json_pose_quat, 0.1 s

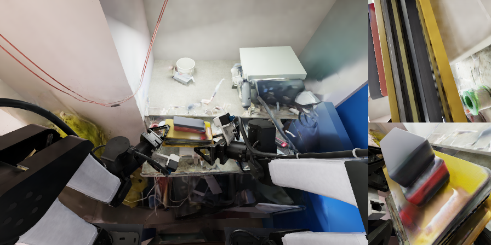R 292 -60 21, 38 83 -41, 66 -56 -51, 92. L 327 76 40, 79 -58 -21, -5 28 -96, 49. Camera 57 2 516, 55 2 -84, 2 -100 -1
{"right": {"position": [0.292, -0.060, 0.021], "rotation": [0.413, -0.808, -0.228, -0.352], "gripper": 0.092}, "left": {"position": [0.327, 0.076, 0.040], "rotation": [0.336, -0.281, 0.726, -0.530], "gripper": 0.049}}

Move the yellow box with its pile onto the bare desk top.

{"right": {"position": [0.290, -0.056, 0.025], "rotation": [0.422, -0.798, -0.240, -0.357]}, "left": {"position": [0.324, 0.074, 0.040], "rotation": [0.331, -0.273, 0.729, -0.534], "gripper": 0.047}}
